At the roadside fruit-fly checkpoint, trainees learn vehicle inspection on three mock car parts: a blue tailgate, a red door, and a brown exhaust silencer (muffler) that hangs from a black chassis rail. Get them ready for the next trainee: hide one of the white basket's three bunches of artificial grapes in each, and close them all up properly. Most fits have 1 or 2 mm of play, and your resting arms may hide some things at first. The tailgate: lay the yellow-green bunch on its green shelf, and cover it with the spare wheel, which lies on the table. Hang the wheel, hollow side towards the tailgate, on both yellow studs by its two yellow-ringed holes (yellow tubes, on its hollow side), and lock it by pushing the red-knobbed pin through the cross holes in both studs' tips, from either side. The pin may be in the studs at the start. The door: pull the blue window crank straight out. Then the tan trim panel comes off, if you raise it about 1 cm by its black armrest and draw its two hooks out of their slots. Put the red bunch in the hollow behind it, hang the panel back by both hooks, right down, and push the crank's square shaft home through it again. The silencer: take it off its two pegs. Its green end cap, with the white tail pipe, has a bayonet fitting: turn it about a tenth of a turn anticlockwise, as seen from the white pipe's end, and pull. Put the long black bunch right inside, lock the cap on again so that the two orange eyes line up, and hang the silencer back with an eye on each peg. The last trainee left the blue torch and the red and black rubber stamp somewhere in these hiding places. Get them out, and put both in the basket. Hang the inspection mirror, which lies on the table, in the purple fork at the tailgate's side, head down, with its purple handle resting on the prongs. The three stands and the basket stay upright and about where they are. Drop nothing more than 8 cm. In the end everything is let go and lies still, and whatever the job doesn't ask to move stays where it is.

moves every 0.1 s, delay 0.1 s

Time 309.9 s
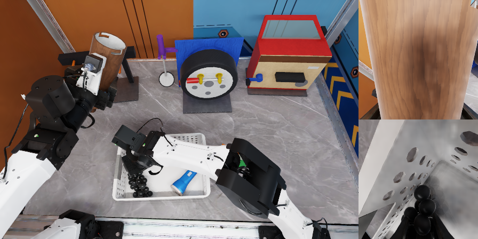C560 R450679304455589505575534557032 L439607351514521597587544478083

R502502500
R502502500
R502502500
R502502500
R502502500
R502502500
R502501500
R502501500
R502502500
R502501500
R502501500
R502501500
R502501500
R502501500
R502502500
R502501500
R502501500
R502501500
R502501500
hold
R502501500
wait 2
R501501500
hold
R504491502
R506481505
R508469506
R508458505
R508442507
R504426509501499506490
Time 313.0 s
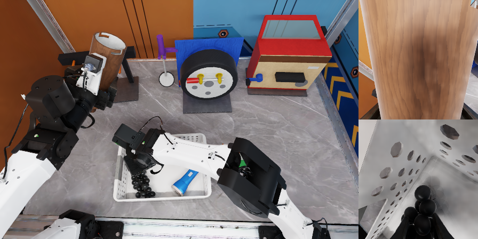C560 R455678304464593503578529555032 L439607351514521597587544478083

R499413510502498509490
R497407511503498511490
R496426507503498510490
R498448502502498509490
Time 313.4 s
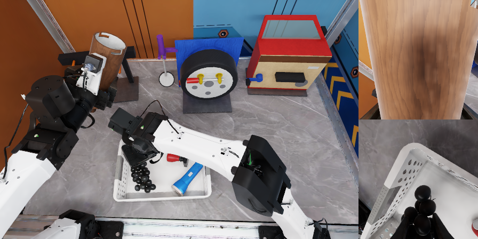C560 R455660308462593504578529555032 L439607351514521597587544478083

R498466499501497507490
R495472499501497508490
R492470501502498509490
R490469502502498510490
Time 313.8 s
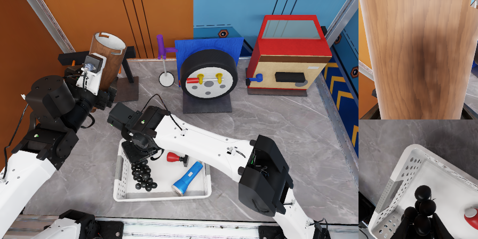C560 R457660307465594503579528555032 L439607351514521597587544478083

R490470502502498510490
R490473502502498509490
R492481503502499507490
R494492502501500504490
